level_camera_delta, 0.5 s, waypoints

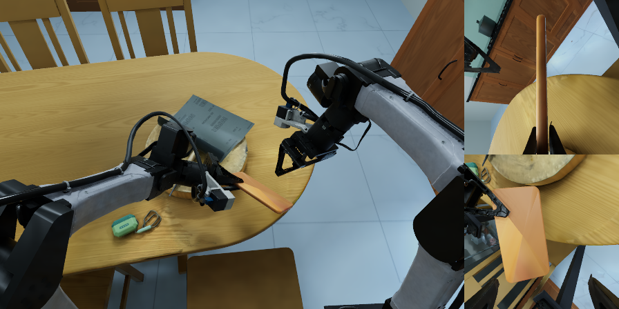R 137 532 318, -45 88 -18, 72 47 51, 91. L 13 585 303, 90 44 1, -35 74 -58, 10. Camera 709, 0 83 55, 100 0 0

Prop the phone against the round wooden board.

R538476510511508494501 L476482482465469512490
